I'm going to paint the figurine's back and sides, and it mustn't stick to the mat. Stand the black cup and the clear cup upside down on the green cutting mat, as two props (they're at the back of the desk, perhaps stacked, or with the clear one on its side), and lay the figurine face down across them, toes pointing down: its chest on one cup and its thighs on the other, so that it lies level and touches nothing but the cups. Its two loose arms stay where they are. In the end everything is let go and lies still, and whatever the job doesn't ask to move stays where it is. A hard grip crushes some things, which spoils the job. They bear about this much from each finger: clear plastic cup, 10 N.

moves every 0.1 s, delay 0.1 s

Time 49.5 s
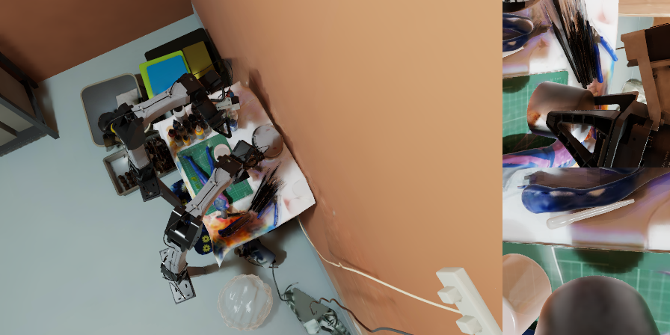C575 R484840342504598519545515412062 L476813369553565446527426439091

R496510481483493490500 L472502499525516488500
R500520486487494491500 L472503499525517488500
R502531488491497494500 L472504499525517489500
R501541488493498497500 L472505498525517489500
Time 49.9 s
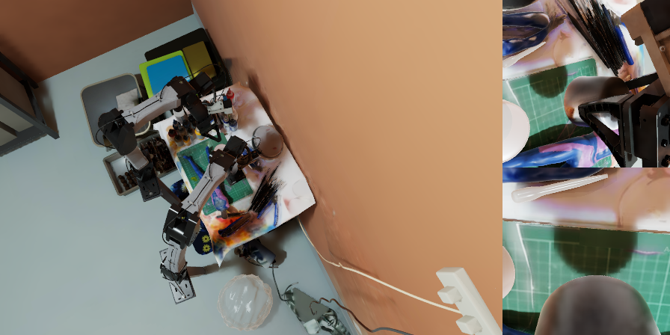C575 R484844340511599511551504414062 L468815368552571452509440421091

R499533487493499499500 L480503499519513492500
R497525487494499500500 L480504499519513492500
R498519491496499500500 L477506499519514492500
R498518491496499500500 L474507498521515493500
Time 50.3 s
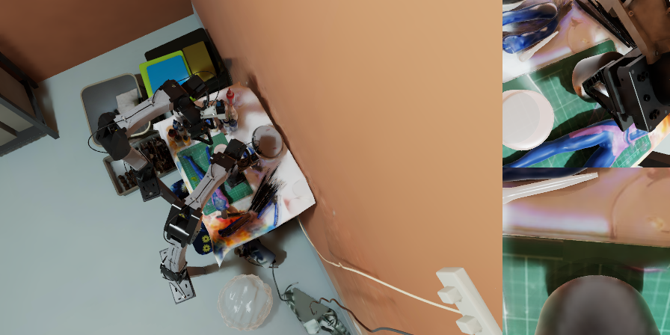C575 R484850339512599509551502414062 L463817368552574457497451413091

R497517491496499500500 L477505498520515493500
R497517490496499501500 L480505498518514494500
R497514490496499501500 L486505500513510496500
R497513490496500501500 L487504500511508496500
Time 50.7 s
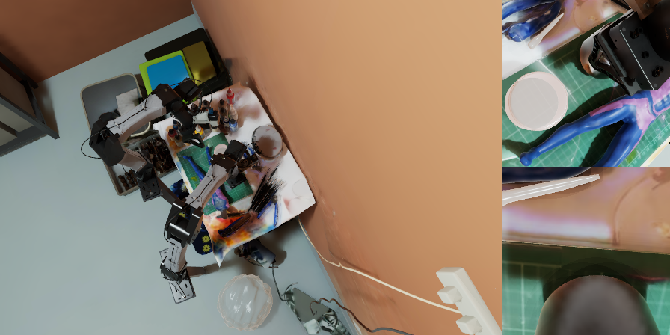C575 R484852339512599509551502414062 L458818367550578463482467407091

R497513491496500500500 L488504499510507497500
R497513491496500500500 L487504498510507497500
R497514490496500501500 L487503498510508497500
R497514490496500501500 L487504498510508497500
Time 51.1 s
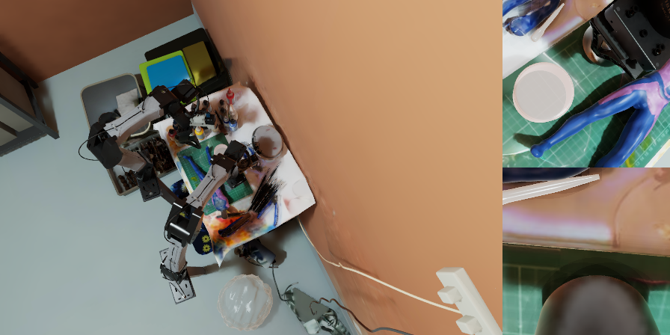C575 R484853339512599509551501414062 L455819367549580465476474407091

R497513491496500501500 L488503499508506497500
R497512491496500501500 L490502499506504497500
R497510491496500501500 L493501499504503498500
R497509491497500500500 L495501498503502499500
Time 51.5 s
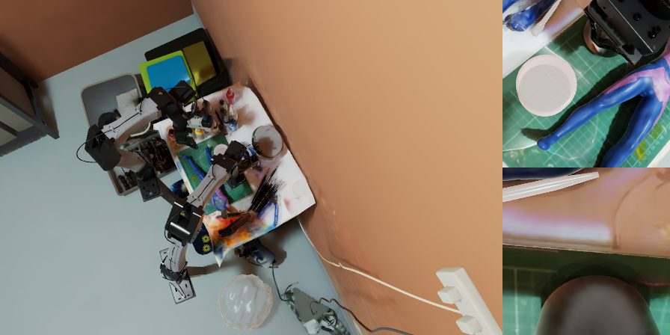C575 R484855339512599508551501414062 L454820367549580467471479407091

R497509491497500500500 L495501498
R498507492 L495500498
R498504494 L496500498
R498504494 L498500499
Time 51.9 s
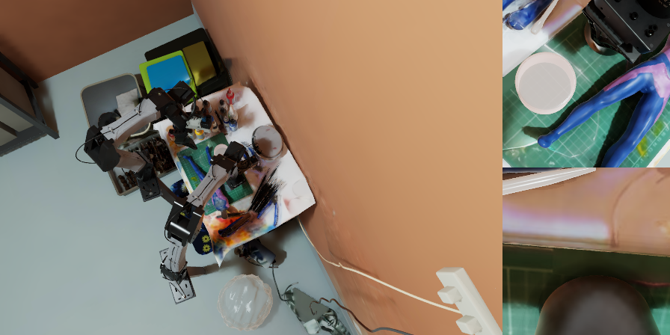C575 R484855339512599507552500414062 L453820367549581468469481407091

R498504494
R498504494
R498504494
R499504494
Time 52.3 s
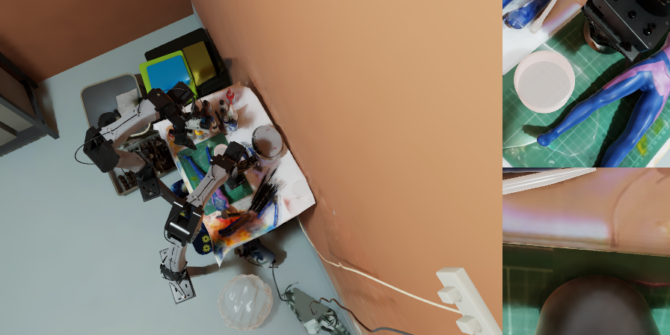C575 R484855339513599508552500414062 L453820366549581468469481407091

R499504494
R499504494
R499504494
R498504495
R498504495
R499502497498500501525
R500500500498500501525
R500488501499500501513
R501476503
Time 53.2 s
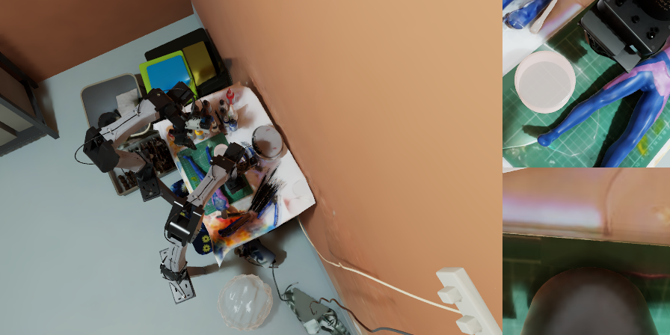C575 R482857335510600502552497414086 L453820366549581468469481407091

R503462509504500498500
R505451515506500497500
R507441517509501496500 L501503496501504500500
R508435518511502496500 L502507492503509500500
